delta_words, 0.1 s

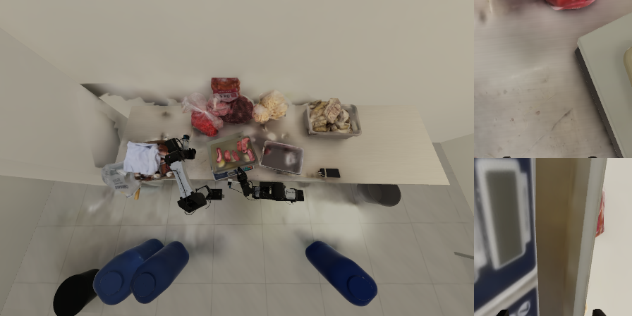R -15 985 210, -34 2 94, 4 -100 4, 54. L -336 855 309, 7 87 48, 99 -1 -13, 50. Camera 1085, -3 96 29, 100 3 0

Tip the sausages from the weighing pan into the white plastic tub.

R left 5 up 1 away 20 tipaway 0 close 11 L right 0 tipaway 0 open 1
